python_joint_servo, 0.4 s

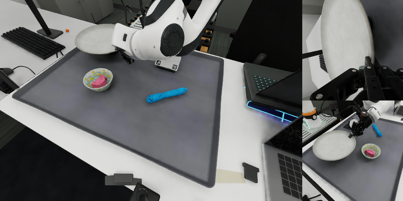R joints 67 60 -61 -105 -1 105 27, 512 -40 92, -35 -79 -50, 17 47 -87, 6. Camera 900 302 416, -51 -23 -83, -43 90 2
arm.servo_j([1.174, 1.045, -1.059, -1.828, -0.010, 1.825, 0.473])
arm.gripper.move(0.006)

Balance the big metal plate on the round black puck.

arm.servo_j([1.081, 1.079, -1.017, -1.791, 0.083, 1.752, 0.549])
arm.gripper.move(0.000)
